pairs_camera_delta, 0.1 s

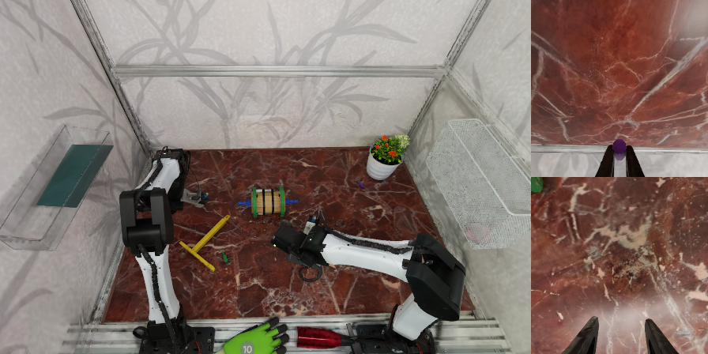R 123 245 863, 7 27 96, 96 23 -13, 41. L -332 117 965, -32 66 68, 18 75 -64, 10. Camera 885, 1 -63 -78

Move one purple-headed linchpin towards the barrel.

R: position x=+42 y=+3 z=-9 rotation rx=-8.1 ry=+2.6 rz=+7.4 grip=+1 | L: position x=+0 y=+12 z=+29 rotation rx=+0.9 ry=+1.8 rz=+3.7 grip=-6
